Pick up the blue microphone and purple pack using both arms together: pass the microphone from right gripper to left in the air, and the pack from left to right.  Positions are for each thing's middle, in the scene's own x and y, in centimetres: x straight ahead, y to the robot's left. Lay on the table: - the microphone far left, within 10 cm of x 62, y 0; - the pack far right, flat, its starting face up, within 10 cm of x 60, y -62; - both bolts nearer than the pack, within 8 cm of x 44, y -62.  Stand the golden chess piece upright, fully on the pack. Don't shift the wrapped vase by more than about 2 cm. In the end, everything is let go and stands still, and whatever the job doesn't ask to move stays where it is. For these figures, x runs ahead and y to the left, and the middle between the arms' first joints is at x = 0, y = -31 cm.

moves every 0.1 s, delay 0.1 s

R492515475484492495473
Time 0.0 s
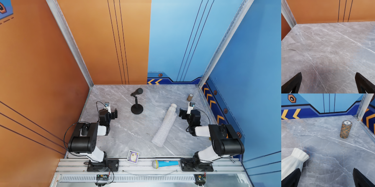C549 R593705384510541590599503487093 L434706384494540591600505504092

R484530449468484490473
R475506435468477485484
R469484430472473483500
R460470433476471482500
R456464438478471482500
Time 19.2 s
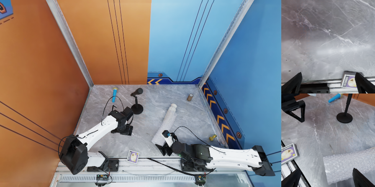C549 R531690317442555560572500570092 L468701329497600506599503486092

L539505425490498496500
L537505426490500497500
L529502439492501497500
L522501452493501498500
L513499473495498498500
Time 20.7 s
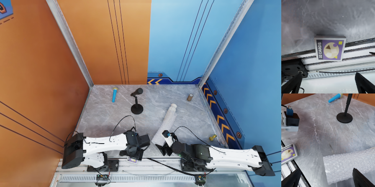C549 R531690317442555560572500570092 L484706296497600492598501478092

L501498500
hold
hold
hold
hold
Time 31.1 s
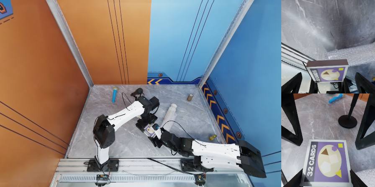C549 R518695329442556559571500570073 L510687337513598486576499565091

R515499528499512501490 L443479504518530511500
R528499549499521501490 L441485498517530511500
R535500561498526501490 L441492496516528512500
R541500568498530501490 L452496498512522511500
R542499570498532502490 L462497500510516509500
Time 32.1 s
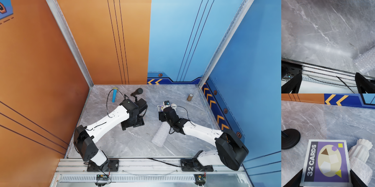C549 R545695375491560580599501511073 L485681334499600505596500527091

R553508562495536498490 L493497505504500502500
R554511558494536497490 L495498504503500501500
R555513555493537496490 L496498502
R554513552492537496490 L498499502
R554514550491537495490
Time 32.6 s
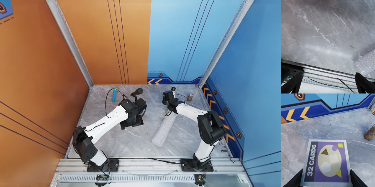C549 R562695406525562575594502467073 L484681336498600508596500526091

R551514551492535496490
R548515550493533496490
R540523543495527497490
R534530536496522498490
R526539519495516497490
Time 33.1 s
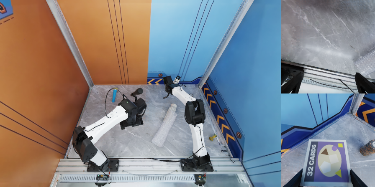C549 R577695436549561562575505434073 L483681336498600508596500526091

R520542510495511497490
R515543497494508496490
R511538495495505496490
R509534495497504496490
R509535496498504497490
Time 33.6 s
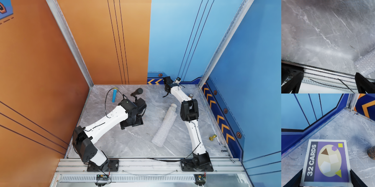C549 R581706442554563556569504428073 L483681336498600508596500526091

R510540495497504496490
R511544495496504496490
R511544494495504496490
R510541493495504496490
R509536491495503496490
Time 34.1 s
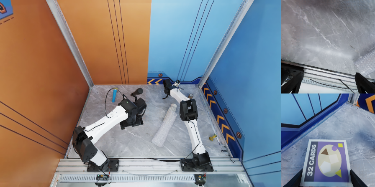C549 R582716443555563555569504427073 L483681336498600508596500526091

R508531490495503496490
R508525490496503496490
R508521490496503496490
R508520490496503496490
R508518489495503496490
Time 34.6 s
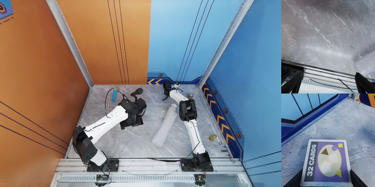C549 R583720443555563555568504427073 L483681336498600508596500526091

R508517490495503496490
R508517489495503496490
R507517490495503497490
R506514491496502498490
R503507495497501499490
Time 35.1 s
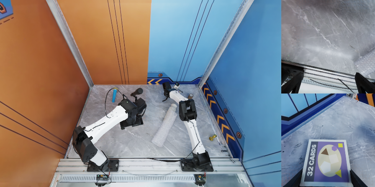C549 R584723442557563553567500426073 L483681336498600508596500526091

R502501497
hold
hold
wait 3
R500499500500500500520
R499499500500500500520
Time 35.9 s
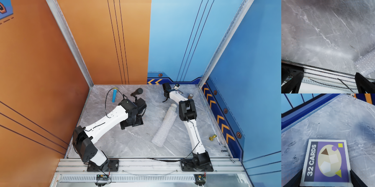C549 R585725441559563551567499425074 L484681336498600508596500526092

R499488494497500500517
R498476489495499500500
R495448490499498501500
R492421493505498504500
R496412479508497506500
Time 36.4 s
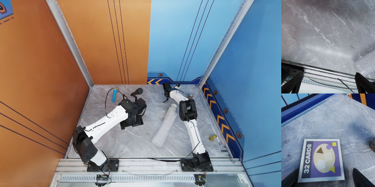C549 R586721437560565546566492425092 L484681336498600508596500526092

R501415462508496507500
R509444438503495507500
R513469432501495508500
R517489429499494508500
R517495431499494508500
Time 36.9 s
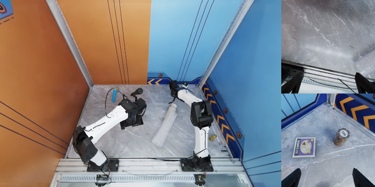C549 R591700413557569546567493426092 L484681336498600508596500526092

R516492432500493508500
R514488433502493509500
R513488433501493509500
R513492431500492509500
R513497429497491508500
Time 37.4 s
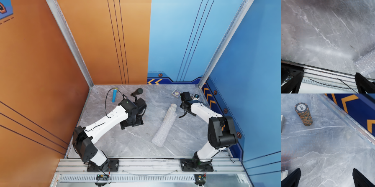C549 R602700380550576541570492429092 L484681336498600508596500526092

R513501425495490508500
R510503423493488508500
R508505422492486509500
R505506424492483509500
R502507426493480510500
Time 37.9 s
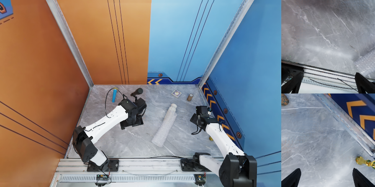C549 R611699348541582539574494433092 L484681336498600508596500526092

R505505432496483508500
R508503437499487506500
R510502450500493504500
R510503462500497503500
R500504485501493503500
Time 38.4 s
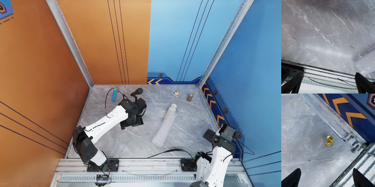C549 R622697318539585535570497429092 L484681336498600508596500526092

R494502501503490502500
R491499511504488500500
R494498511505491499500
R496498510505493499500
R497497510505494499500
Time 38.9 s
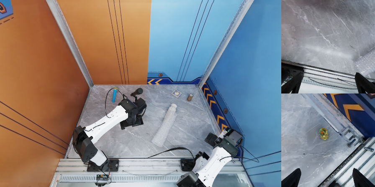C549 R622698314535587535572498431092 L484681336498600508596500526092

R498498508504496499500
R500499506503498499500
R501499505502499499500
R502499503
R502499502
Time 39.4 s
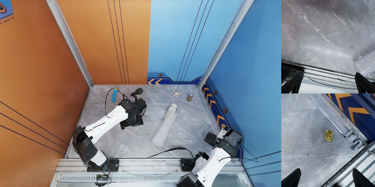C549 R621698316534586539575500434092 L484681336498600508596500526092

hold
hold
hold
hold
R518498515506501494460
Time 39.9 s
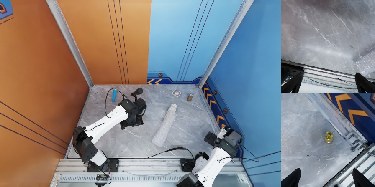C549 R621697317535585540576500435092 L484681336498600508596500526092

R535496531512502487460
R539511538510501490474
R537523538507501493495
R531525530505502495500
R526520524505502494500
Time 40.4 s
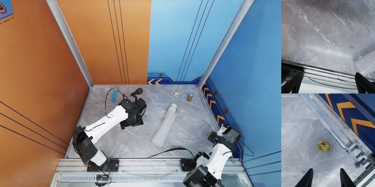C549 R628706326535583544577501436049 L484681336498600508596500526092

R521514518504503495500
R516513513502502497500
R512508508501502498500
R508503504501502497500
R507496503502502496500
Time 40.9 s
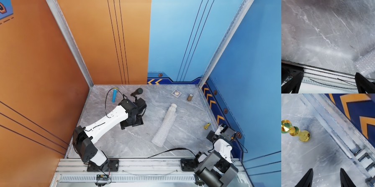C549 R632716330534584543577502436049 L484681336498600508596500526092

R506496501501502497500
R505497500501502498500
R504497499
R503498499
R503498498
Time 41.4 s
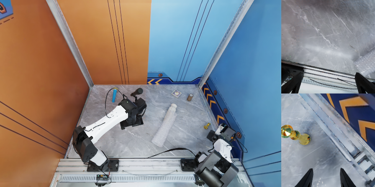C549 R633715331536582544577501436049 L484681336498600508596500526092

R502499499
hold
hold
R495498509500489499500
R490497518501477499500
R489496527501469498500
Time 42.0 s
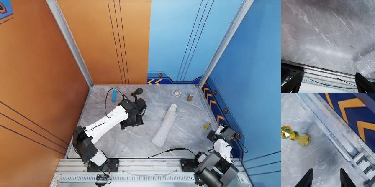C549 R633715331536582545578500437049 L484681336498600508596500526092

R490493535502464499500
R496488542503467498500
R501486546504471497500
R501490544504478498500
R501494541504484499500
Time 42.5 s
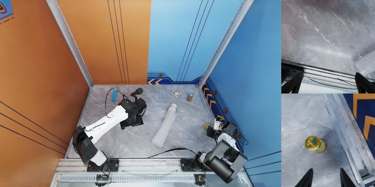C549 R632715342519583552594500465049 L484681336498600508596500526092

R499498535503489500500
R498499532502492500500
R498497524502494500500
R500495516503496500500
R501495509502498500500
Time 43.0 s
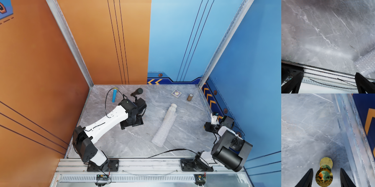C549 R632716352513583554597500476049 L484681336498600508596500526092

R500496507
R500496506
R500496506
R499497505
R497499503
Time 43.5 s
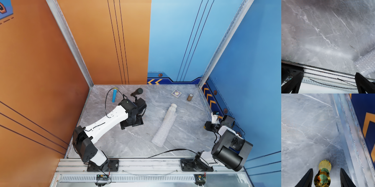C549 R633715353514582555597499476049 L484681336498600508596500526092

R496501501
R497501501
R498501500
hold
hold
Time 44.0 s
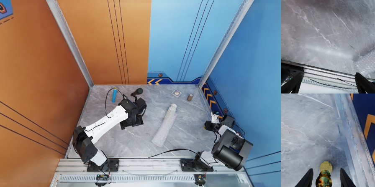C549 R632715354513582556597500477049 L484681336498600508596500526092

hold
R499500499500500500460
R500500499500500500460
R500500499500500500470
R500500499500500500481
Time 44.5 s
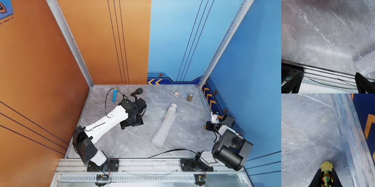C549 R632715354512582556597501478020 L484681336498600508596500526092

R500500499500500500481
R500500499500500500481
R495490496497501503490
R490481492494501506490
R487457511497500502490
R487438532503500497490
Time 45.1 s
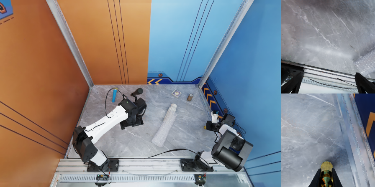C549 R631712354510584554598503478020 L484681336498600508596500526092

R473450550504498497490
R463471555502498498490
R455494555497498500490
R456505556495499501490
R460503559497500500490
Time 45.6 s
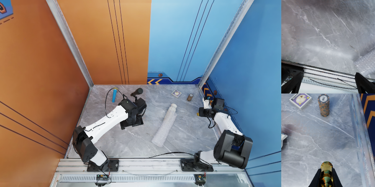C549 R614697376503582558600502492020 L484681336498600508596500526092

R463498562499500499490
R467497565500501498490
R470499567499501498490
R478503569498502498490
R484506570497503498490
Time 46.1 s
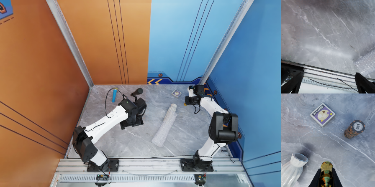C549 R595697403497583555600503501020 L484681336498600508596500526092

R490507574498504497490
R493506577500504497490
R496512570501504497490
R498520560501504498490
R501528540499504498490
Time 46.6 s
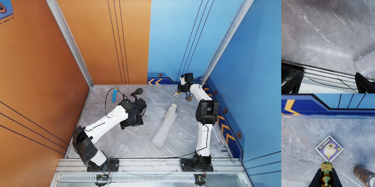C549 R589699436497582557600502502020 L484681336498600508596500526092

R502532528499504498490
R503524513498503498490
R504513507499503498490
R504503504501503498490
R504498505502503498490
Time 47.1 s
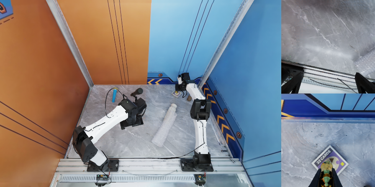C549 R588708444497583555600503501020 L484681336498600508596500526092

R504499505502503498490
R504499504502503497490
R503499504502502498490
R502500504
R502500504
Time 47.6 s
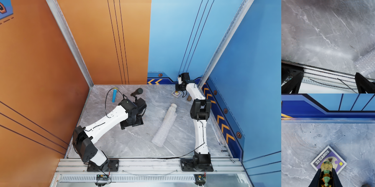C549 R589707444499583556600501500020 L484681336498600508596500526092

R501500503
R501501502
R500502501
R500503500
R500503499
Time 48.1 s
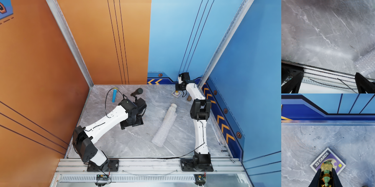C549 R589706445500582557600500499020 L484681336498600508596500526092

R500503499
R500503499
R500503499
R500502499
hold
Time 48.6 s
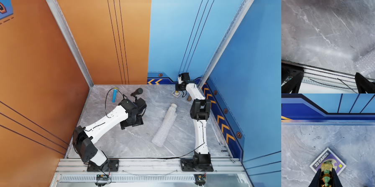C549 R589707445500582557600500499020 L484681336498600508596500526092

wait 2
R500502498
R500505498
R500506498
R501507498
R501505499
R501504499
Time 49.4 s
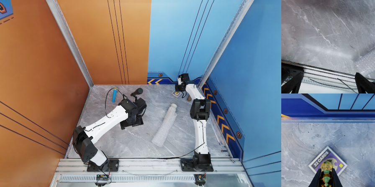C549 R589710444500583556600500499020 L484681336498600508596500526092

R501502499
R501501500
hold
R500500500
R500500500
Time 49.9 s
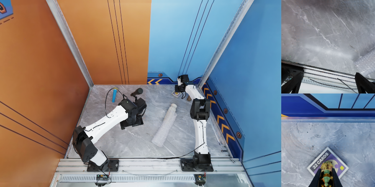C549 R589712445500582557600500499020 L484681336498600508596500526092

hold
hold
R500500499500500500526
R500500499500500500526
R500500499500500500522
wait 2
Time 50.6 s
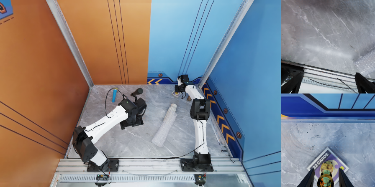C549 R589712445500582557600500499044 L484681336498600508596500526092

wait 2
R501487492501501500500
R503475484502503500500
R509457466504508500500
R515434457509514500500
R524437444511521500500
R531454438510526500500
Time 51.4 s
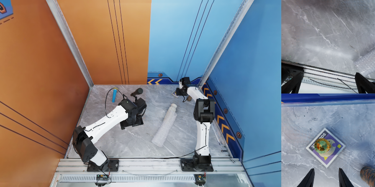C549 R591709430504585553600501493044 L484681336498600508596500526092

R536479431506529500500
R539496429503531500500
R542500427502533499500
R542496427504533499500
R540491428505533498500
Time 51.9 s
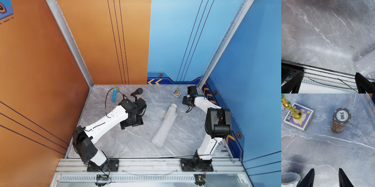C549 R601706399521585548592500461044 L484681336498600508596500526092

R540492427505533498500
R539494426503532498500
R539499423502532498500
R538501421500531498500
R537503418499530498500
